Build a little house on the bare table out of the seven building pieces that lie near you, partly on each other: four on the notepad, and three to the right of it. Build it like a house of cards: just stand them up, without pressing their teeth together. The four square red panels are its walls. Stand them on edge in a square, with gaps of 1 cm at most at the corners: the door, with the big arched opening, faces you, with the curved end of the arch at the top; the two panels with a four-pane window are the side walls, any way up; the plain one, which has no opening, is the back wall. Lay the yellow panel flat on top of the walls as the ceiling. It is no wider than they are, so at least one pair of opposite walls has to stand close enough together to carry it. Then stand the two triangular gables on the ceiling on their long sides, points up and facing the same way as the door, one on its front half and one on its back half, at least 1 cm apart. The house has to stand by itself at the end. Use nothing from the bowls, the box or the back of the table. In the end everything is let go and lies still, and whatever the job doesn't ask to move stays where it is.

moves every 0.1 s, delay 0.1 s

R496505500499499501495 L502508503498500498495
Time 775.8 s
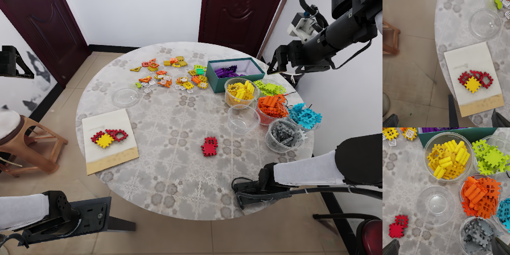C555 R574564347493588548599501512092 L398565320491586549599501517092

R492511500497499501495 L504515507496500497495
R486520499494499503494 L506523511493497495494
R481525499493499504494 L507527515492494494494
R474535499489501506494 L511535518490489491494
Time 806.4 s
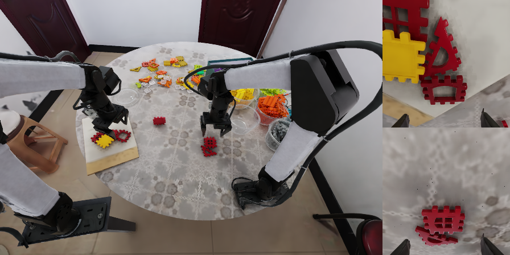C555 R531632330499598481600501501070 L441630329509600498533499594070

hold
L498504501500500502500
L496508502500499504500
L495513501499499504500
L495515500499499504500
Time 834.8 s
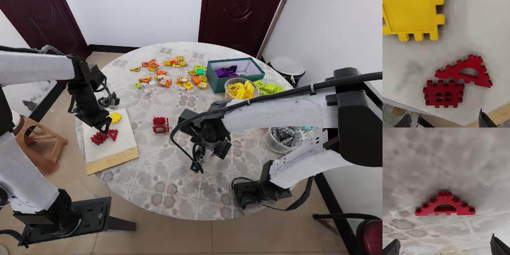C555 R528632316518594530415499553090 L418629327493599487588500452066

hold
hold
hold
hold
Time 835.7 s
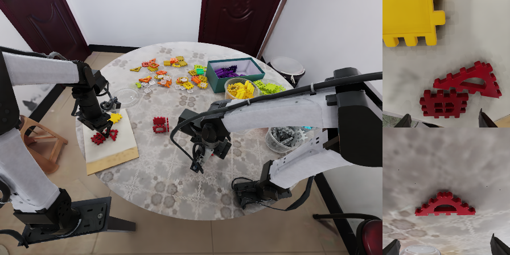C555 R528632316518594530415499553090 L417634326493598484588499452066

L500509499
L500509498
L500509500
L500508500
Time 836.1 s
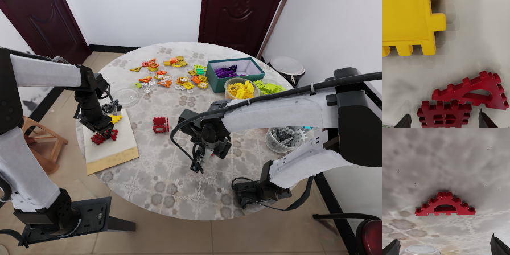C555 R528632316518594530415499553090 L417638326492598484588499452066

L500507499
L500506499
L500502501501499500500
L501498503503499500500
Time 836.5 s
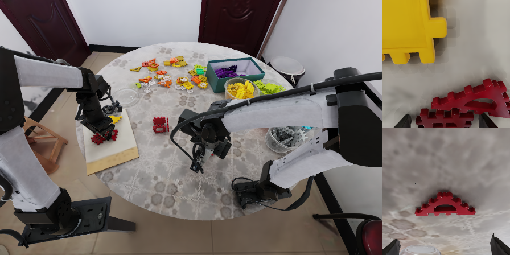C555 R528632316518594530415499553090 L417639326492598484588499452066

L501498503503499500500
L501498502
L501498502
L500498502
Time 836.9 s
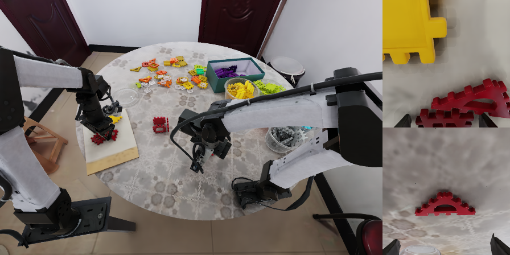C555 R528632316518594530415499553090 L417639326492598484588499452066

L500498502
L501498502
L501498502
L500498502
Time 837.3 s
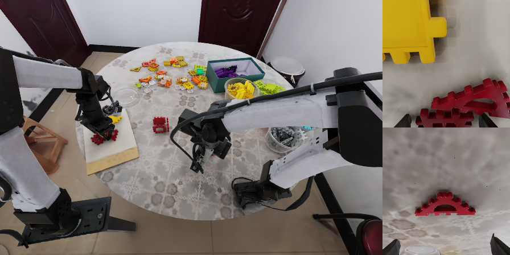C555 R528632316518594530415499553090 L417639326492599485588499452066

L500498502
L501498502
L500498502
L500498502
L500498502
L500499502
L500499501
L500499501500500500495
L500499501500500500495
L500499501500500500494
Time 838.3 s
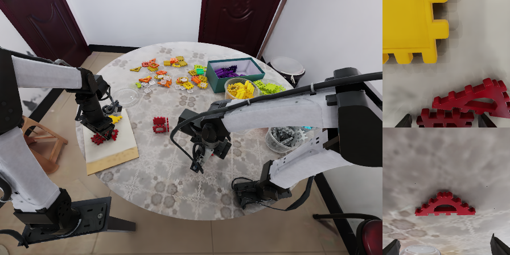C555 R528632316518594530415499553090 L417639326493599486588500453062

L500499501500500500494
L500499501500500500494
L500499501500500500494
L500499501500500500494
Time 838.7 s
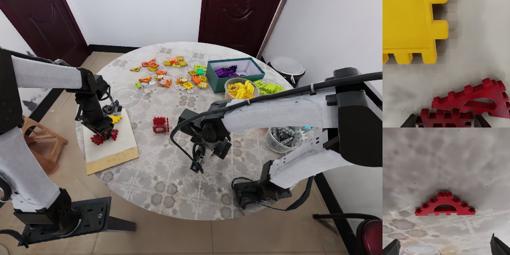C555 R528632316518594530415499553090 L417639326493599486588500453055

L500499501500500500494
L500499501500500500494
L500499501500500500495
L500499501500500500495
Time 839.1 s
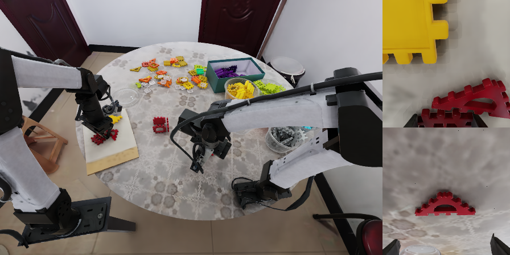C555 R528632316518594530415499553090 L417639326493599486588500453051

L500499501500500500507
hold
L500492504503500500500
L500485506506500500500
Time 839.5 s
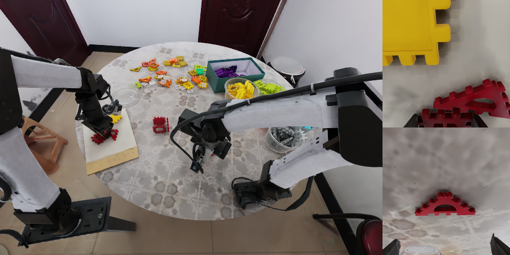C555 R528632316518594530415499553090 L417639327493599486588500453051

L500478508509500500500
L500474509510500500500
L504470509508501497500
L508468510506502494500
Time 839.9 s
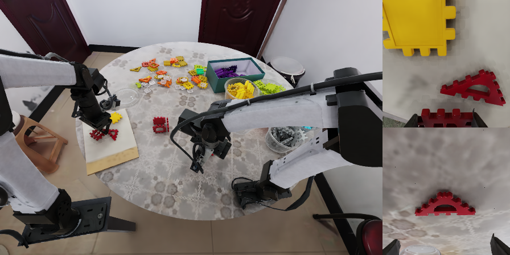C555 R528632316518594530415499553090 L417633329493600494588504453051

L518470509506506486500
L526474508507509480500
L537482505508515472500
L545488504510519466500
